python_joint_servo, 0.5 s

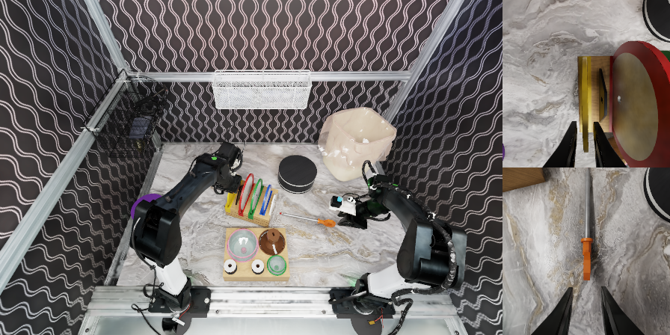R joints -11 87 55 -57 -29 -88, 263 -278 76, 12 47 -88, 97 -25 0, 32. L joints -23 99 85 -55 -1 -5, 365 147 143, 32 -11 -94, -31 -95 0, 19. Camera -130 56 870, 63 1 -77, 1 -100 -1
right.servo_j([-0.200, 1.525, 0.968, -0.994, -0.501, -1.533])
right.gripper.move(0.032)
left.servo_j([-0.407, 1.733, 1.480, -0.961, -0.019, -0.093])
left.gripper.move(0.019)

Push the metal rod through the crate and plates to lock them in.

right.gripper.move(0.034)
left.servo_j([-0.407, 1.692, 1.717, -1.251, 0.002, -0.090])
left.gripper.move(0.020)
